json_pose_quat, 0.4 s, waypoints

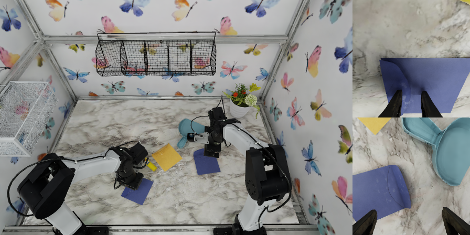R 365 -203 78, 27 17 -95, 96 -10 25, 87. L 197 129 16, -3 -4 -100, -37 -93 5, 23. Camera -126 -58 876, 64 0 -77, 0 -100 0
{"right": {"position": [0.365, -0.203, 0.078], "rotation": [0.029, 0.723, 0.672, 0.157], "gripper": 0.087}, "left": {"position": [0.197, 0.129, 0.016], "rotation": [0.024, 0.982, -0.187, -0.012], "gripper": 0.023}}

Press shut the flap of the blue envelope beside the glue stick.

{"right": {"position": [0.351, -0.199, 0.071], "rotation": [0.022, 0.661, 0.749, 0.039]}, "left": {"position": [0.203, 0.125, 0.061], "rotation": [0.021, 0.979, -0.204, -0.005], "gripper": 0.033}}
